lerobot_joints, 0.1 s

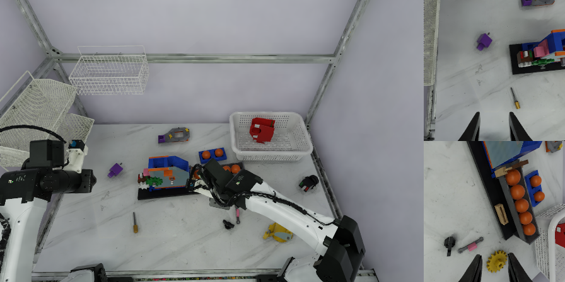R joints 49 83 73 -55 18 -33, 261 -80 179, 49 10 -86, 86 -22 46, 30. L joints 7 64 80 -74 4 5, 251 326 269, 52 0 -85, 0 -100 1, 31. Camera -120 -41 891, 65 -2 -76, -2 -100 1
{"right_j1.pos": 48.9, "right_j2.pos": 83.1, "right_j3.pos": 72.6, "right_j4.pos": -54.7, "right_j5.pos": 17.8, "right_j6.pos": -33.3, "right_grip.pos": 32, "left_j1.pos": 7.2, "left_j2.pos": 63.8, "left_j3.pos": 79.7, "left_j4.pos": -74.4, "left_j5.pos": 3.8, "left_j6.pos": 5.4, "left_grip.pos": 33}

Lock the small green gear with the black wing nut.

{"right_j1.pos": 46.3, "right_j2.pos": 84.1, "right_j3.pos": 72.8, "right_j4.pos": -64.3, "right_j5.pos": 11.1, "right_j6.pos": -28.3, "right_grip.pos": 32, "left_j1.pos": 7.2, "left_j2.pos": 63.8, "left_j3.pos": 79.7, "left_j4.pos": -74.4, "left_j5.pos": 3.8, "left_j6.pos": 5.4, "left_grip.pos": 33}
